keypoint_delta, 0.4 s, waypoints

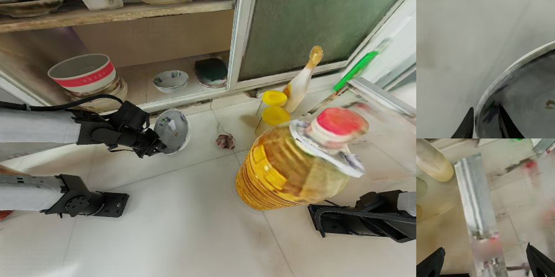R 595 135 257, 7 88 48, 100 -3 -9, 92. L -218 434 253, 29 92 28, 62 -40 67, 26. Camera 459, -2 82 57, 100 3 0

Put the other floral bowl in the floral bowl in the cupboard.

R500500500 L515508515464526469452506455
